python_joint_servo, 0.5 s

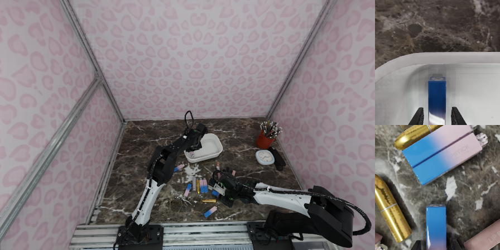R joints 50 75 29 -21 -3 -10, 160 -102 23, 19 32 -93, 87 -50 1, 32. L joints -35 138 117 -56 -15 -47, 454 46 39, 32 9 -94, 25 -97 0, 29. Camera -90 77 893, 66 -1 -75, -2 -100 -1
right.servo_j([0.872, 1.312, 0.508, -0.373, -0.050, -0.168])
right.gripper.move(0.032)
left.servo_j([-0.611, 2.404, 2.044, -0.978, -0.267, -0.827])
left.gripper.move(0.029)

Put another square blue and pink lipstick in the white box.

right.servo_j([0.867, 1.376, 0.549, -0.383, -0.056, -0.190])
left.servo_j([-0.544, 2.086, 1.831, -1.034, -0.157, -0.479])
left.gripper.move(0.028)
